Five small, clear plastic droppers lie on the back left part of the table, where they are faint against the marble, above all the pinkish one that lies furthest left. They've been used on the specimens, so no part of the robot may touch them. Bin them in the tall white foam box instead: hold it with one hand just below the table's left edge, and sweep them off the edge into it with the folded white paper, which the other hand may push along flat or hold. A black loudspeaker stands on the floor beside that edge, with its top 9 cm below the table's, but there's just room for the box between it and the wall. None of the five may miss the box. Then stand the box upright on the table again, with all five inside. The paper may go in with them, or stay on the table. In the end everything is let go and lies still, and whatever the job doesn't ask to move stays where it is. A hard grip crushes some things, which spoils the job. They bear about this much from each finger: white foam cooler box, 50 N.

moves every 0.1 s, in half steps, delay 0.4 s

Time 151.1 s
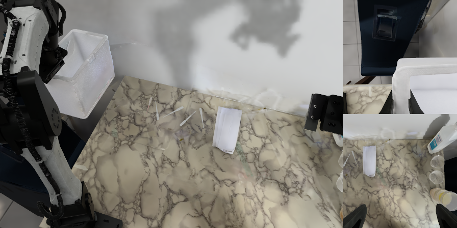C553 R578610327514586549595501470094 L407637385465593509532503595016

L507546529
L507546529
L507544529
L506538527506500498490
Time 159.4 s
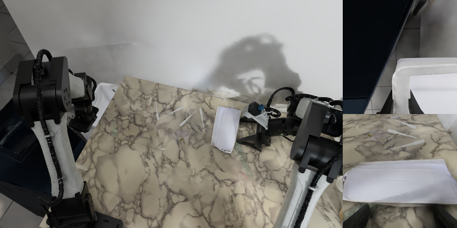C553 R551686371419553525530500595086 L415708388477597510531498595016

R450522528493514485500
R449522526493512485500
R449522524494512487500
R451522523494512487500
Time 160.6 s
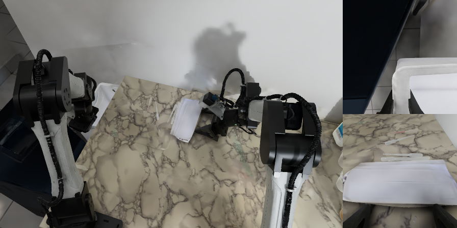C553 R518686381419553527532500595086 L415708388477597510531498595016

R449528532495514491500
R448528534495514491500
R448528534496516493500
R448530534496516493500
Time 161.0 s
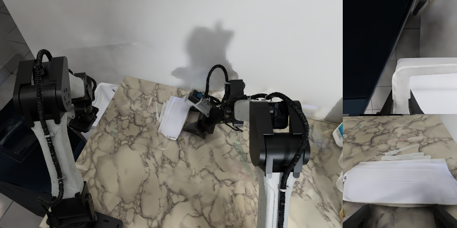C553 R508686384421555527532500595086 L415708388477597510531498595016

R448530534496516493500
R448530534496514493500
R447532533496514493500
R447532533496514493500
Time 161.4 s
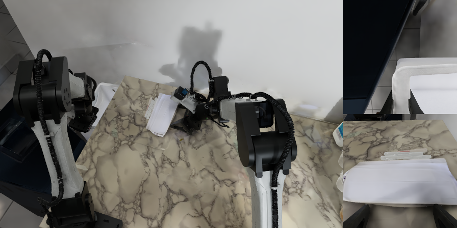C553 R498686387421556527532500595086 L415708388477597510531498595016

R447532531496514493500
R447532531496514493500
R447534531496514493500
R447534533496514493500
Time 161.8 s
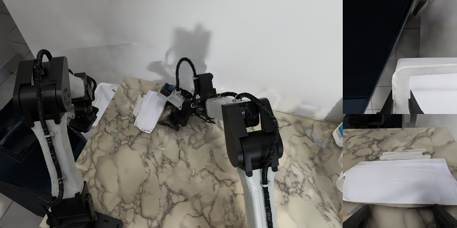C553 R487686391421556527532500595086 L415708388477597510531498595016

R452534529496514493500
R456536528495514491500
R464536525495514491500
R468536524495514491500
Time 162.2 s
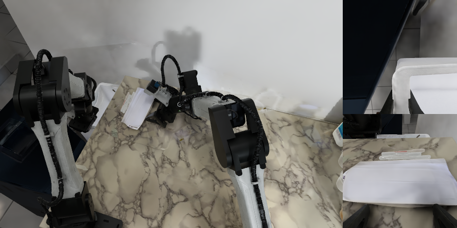C553 R476686395421556527532500595086 L415708388477597510531498595016

R473536521495514491500
R473536521495514491500
R473536521495514491500
R471536521495512491500
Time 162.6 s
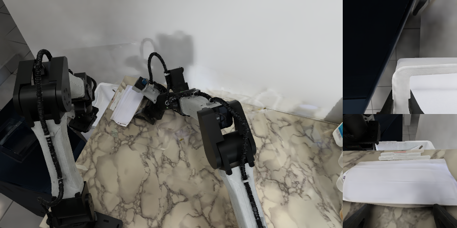C553 R467685398421555527532500595086 L415708388477597510531498595016

R486536517495512491500
R500538513495512491500
R511538507495514491500
R513538509496512493500
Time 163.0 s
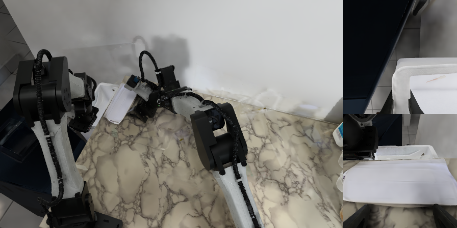C553 R460685400421556527533500594086 L415708388477597510531498595016

R524526503496512493500
R533514498496512493500
R543496491496510493500
R555476488496508493500
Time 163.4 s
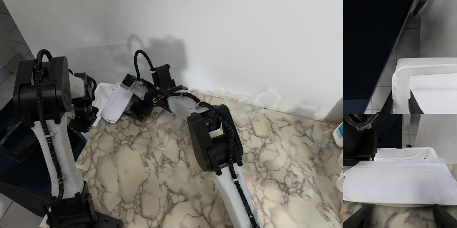C553 R458685401422556527533500594086 L415708388477597510531498595016

R552448486498502492500
R556422492498500494500
R553404497501496498500
R546386501506494500500
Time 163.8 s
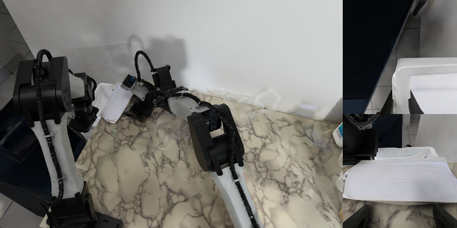C553 R458685399422556527533500594086 L415708388477597510531498595016

R529388508512494505500
R515390514519494507500
R505396517521496508500
R502398520524498510500
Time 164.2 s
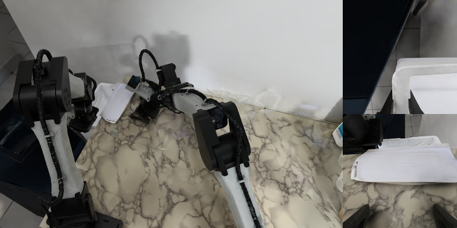C553 R465685395425563522533507594086 L415708388477597510531498595016

R503398524524498511500
R502398527526498511500
R501406525524498511500
R502428522519500509500
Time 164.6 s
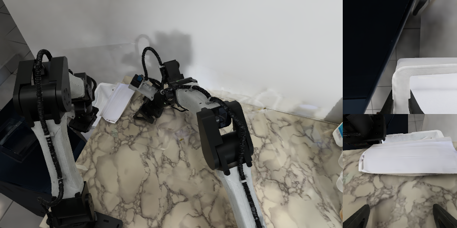C553 R467684394426565517531510595086 L415708388477597510531498595016

R501456518514500506500
R498484513507500504500
R498504507
R497508503
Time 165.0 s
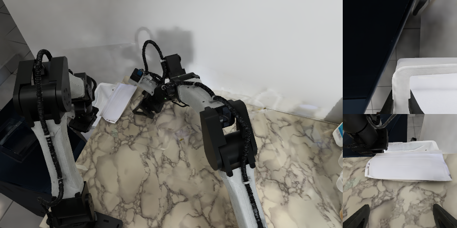C553 R468675395424562521530505595086 L415708388477597510531498595016

R499510502
R500512500
R500512500
R499512498
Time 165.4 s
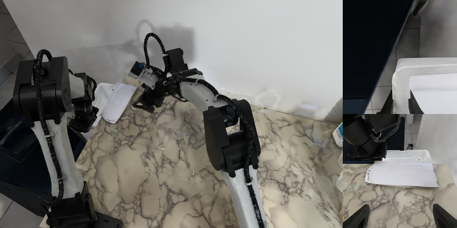C553 R468669397423559524530501595086 L415708388477597510531498595016

R499512498
R499512498
R499512498
R499512498
R523510485 L489498505
R545506470 L478496511501500502490
R567504453 L475494516501502504490
R581476451 L470492519502502506490
R580446455511500503500 L469492522502502506490
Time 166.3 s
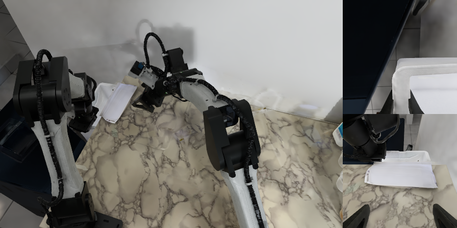C553 R467669397422558524530500595086 L415708388477597510531498595016

R550440471516498504500 L474496518500502506490
R546452465513496502500 L473498514500502506490
R549468456509494502500 L471500515500502506490
R565480439502494501500 L467500516500500506490
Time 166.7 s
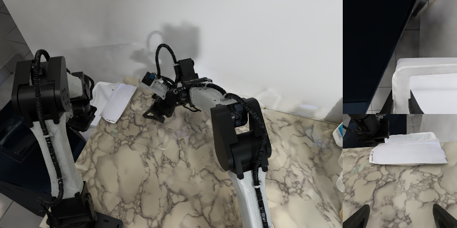C553 R478676390424562521532507595086 L413707389477597510531497595016

R556478456 L471500515500500506490
R558472456 L478504511498500507490
R557474445 L485510505495502506490
R565478430 L487510504495502506490
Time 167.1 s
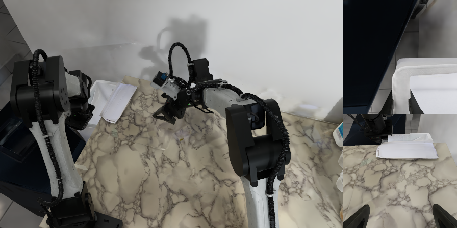C553 R486671385424560524531503595086 L410706390476596512532497595016

R550480445 L487510504495502506490
R554482442 L487496504495502506490
R555488431494494500500 L488480502498500507490
R566492415492494500500 L491466497498500507490
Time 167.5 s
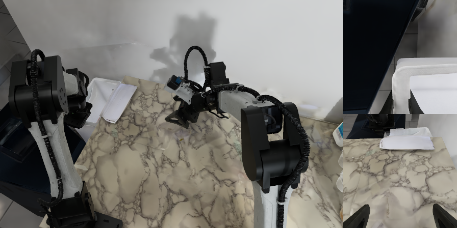C553 R496669381423559526532500595086 L409705391475596513531496595016

R550492431492496500500 L493470492
R550490429492496500500 L494454495
R550490424492494500500 L496436501502500506490
R560490413490494501500 L496422501502500508490
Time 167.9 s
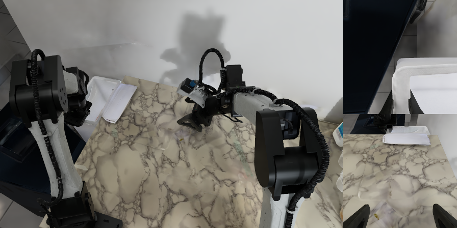C553 R506666377423558527532498595086 L408704393473595513532496595016

R547492427490494503500 L496432501502500508490
R545486426489494503500 L496432499502500508490
R542482418489492503500 L497434497502500506490
R552474409487494504500 L499426496502500506490
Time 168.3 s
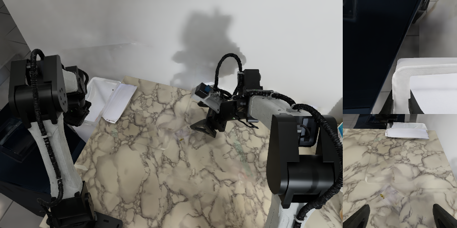C553 R516665371424558529532496595086 L407702392472595511532498595016

R555436411487494504500 L499404496502500508490
R545404413487494506500 L499386496503500510490
R524390426487492506500 L498364492503500510490
R508388435490492507500 L499352490502500508490
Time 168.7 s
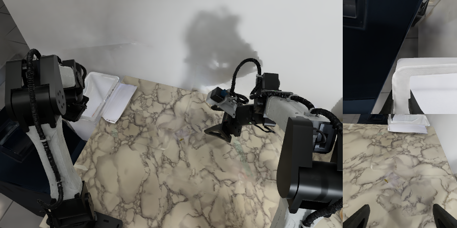C553 R526663366424558529532495595086 L406695392470595512532498595016

R492426440486494508500 L501358483
R485462444482494510500 L502372479
R485484450480496508500 L504388472
R486486460483498507500 L504418472494500502490
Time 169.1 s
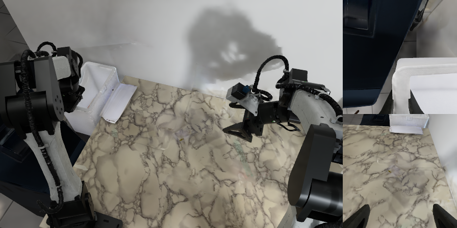C553 R536651361425559530532493594086 L405681393467593514532497595016

R488486466486498508500 L504416472
R488488468487498506500 L502406472
R489488472489500505500 L501388477
R493488477491500505500 L502404479
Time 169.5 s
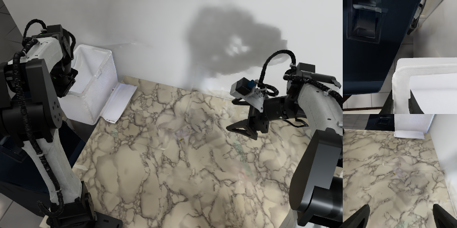C553 R536645358424559528530494595086 L405663394466593515531496595016

R495490483495500504500 L514408469499504502490
R497494489 L525410459494506502490
R499500496 L532400459496506501490
L528418467499506502490
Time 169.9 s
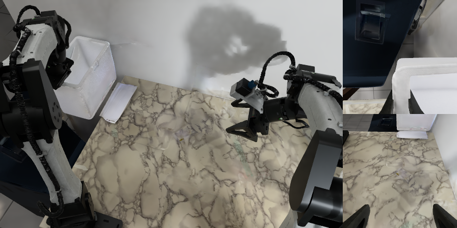C553 R536645356423559525530498595086 L405652394466593515531497595016

L548444458499508502490
L566466447496510501490
L584474446498512501490
L567480451500508500490
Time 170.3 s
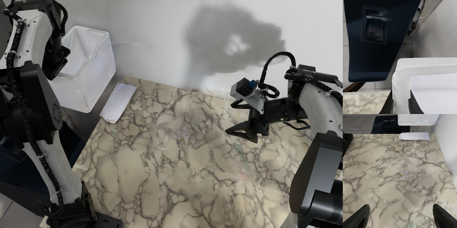C553 R535643354422558524530501596086 L407640392466593515533497594016

L563488452500506500490
L565494453501506502490
L574496448499506502490
L562494456
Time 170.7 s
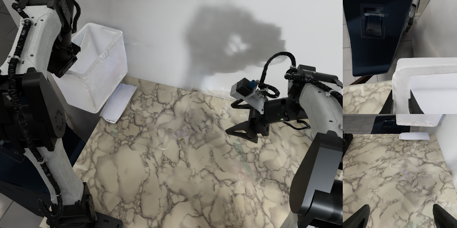C553 R535643354422558524530501595086 L417635389467593517542498591016

L558492456502502501490
L558494451502502501490
L569496446501506502490
L558492456
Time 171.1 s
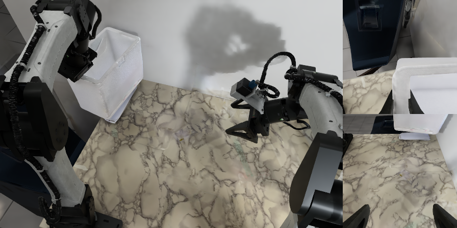C553 R535643354422558524530501595086 L429635384468593519548499587016

L553494455501502502490
L555496452501502502490
L566498447501504502490
L552496451
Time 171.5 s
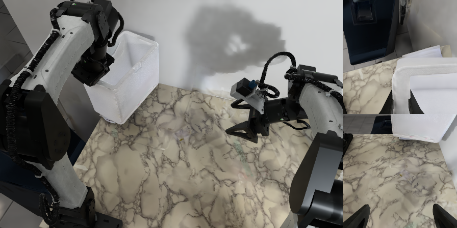C553 R535643354422558524530501595086 L441635380470593522554498584016

L548502452501502502490
L548506452501502502490
L550510450499504504490
L532506459
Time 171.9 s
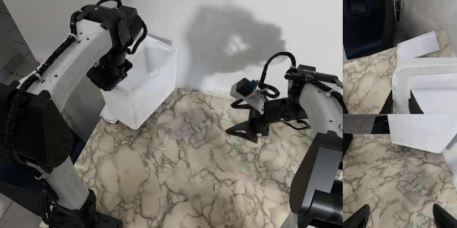C553 R535643354422558524530501595086 L453636376472593524560498580016

L506518471
L489530478499492504490
L487534483501492504490
L493526492506494500490
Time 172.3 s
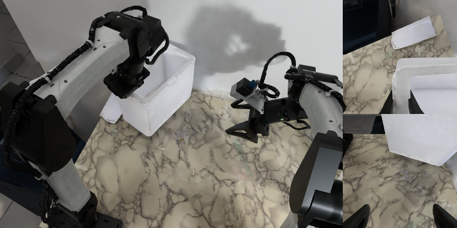C553 R535643354422558524530501595086 L464637372474593526565497576016

L496516499510494497490
L498512501511496497490
L498506501510496497490
L498506499510496497490
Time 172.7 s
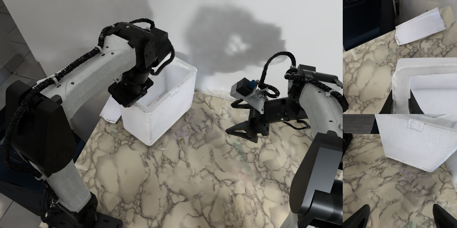C553 R535643354422558524530500595086 L464643368471593521564503577016

L496506499510496497490
L495510497508496498490
L495506497508496498490
L494502495506496500490
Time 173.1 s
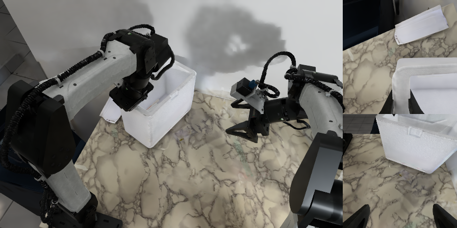C553 R535643354422558524530500595086 L464647369471593522564502577016

L494500493
L493498492
L491498492
L491498492
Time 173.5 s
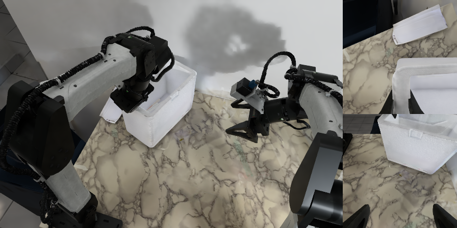C553 R535643354422558524530500595086 L464649369472593524564500577016

L493496492
L496496495
L499496496
L499496496
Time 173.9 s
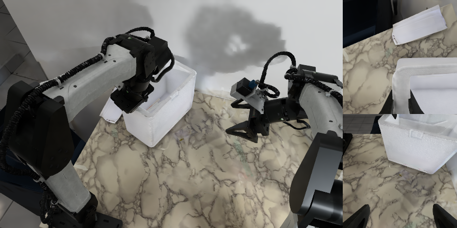C553 R535643354422558524530500595086 L464649369472593524563499578016

hold
hold
hold
hold
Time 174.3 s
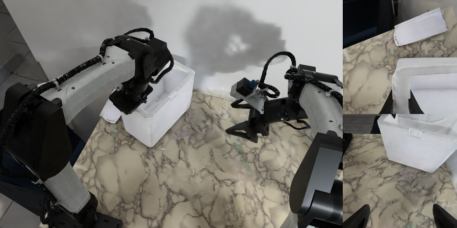C553 R535643354422558524530500595086 L463649369471592525562498578016

hold
L499500498498502501531
L499500498498502501531
L499502498498500501522
hold
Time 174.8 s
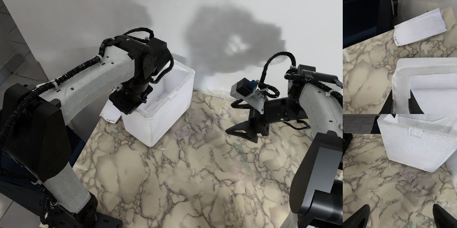C553 R535643354422558524530500595086 L463648369471592525562498578016

hold
hold
hold
L505484494
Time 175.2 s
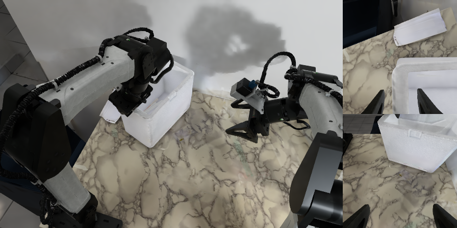C553 R535643354422558524530500595086 L463648369471592526562498578046

L511466488
L521440485
L526422484
L521426481
L515442479495496504500
